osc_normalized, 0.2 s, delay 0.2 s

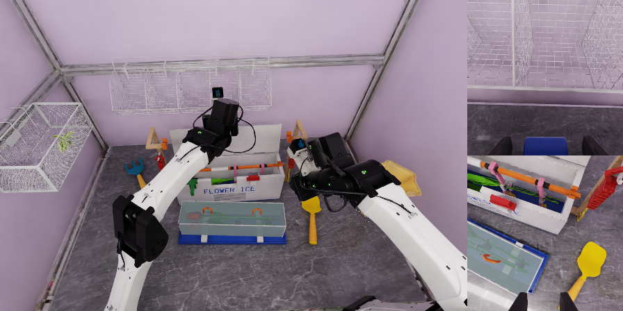R 320 -185 252, 54 21 -81, 37 -93 0, 29. L 564 25 296, 92 1 -40, 2 -100 1, 60. Camera -62 11 809, 67 -3 -74, -5 -100 -1

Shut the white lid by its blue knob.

[0.000, 0.000, 0.000, 0.000, 0.000, 0.000, 0.35, -0.002, -0.001, 0.001, 0.000, 0.000, 0.000, -0.29]
